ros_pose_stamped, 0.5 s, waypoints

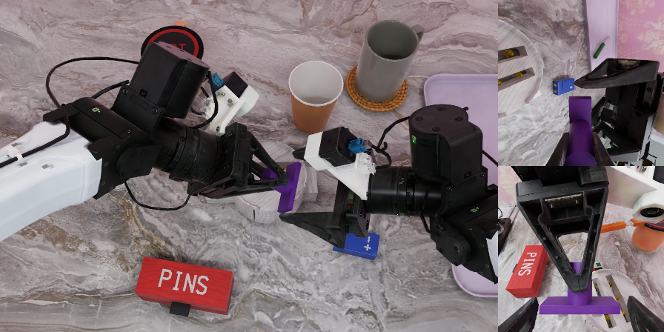R 254 -45 149, 21 91 -35, 98 -22 1, 86. L 257 -10 162, -1 -81 -59, -13 -59 80, 22. Camera -5 1 723, 45 2 -89, 1 -100 -2
right_pose: {position: {x: 0.2538, y: -0.0451, z: 0.1490}, orientation: {x: -0.639, y: -0.516, z: -0.449, w: 0.353}}
right_gripper: {position: 0.0856}
left_pose: {position: {x: 0.2566, y: -0.0105, z: 0.1623}, orientation: {x: 0.890, y: -0.063, z: 0.024, w: 0.451}}
left_gripper: {position: 0.0215}

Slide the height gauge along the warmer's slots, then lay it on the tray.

right_pose: {position: {x: 0.2505, y: -0.0673, z: 0.1488}, orientation: {x: -0.642, y: -0.514, z: -0.447, w: 0.352}}
right_gripper: {position: 0.0865}
left_pose: {position: {x: 0.2582, y: -0.0128, z: 0.1665}, orientation: {x: 0.884, y: -0.071, z: 0.031, w: 0.462}}
left_gripper: {position: 0.0000}
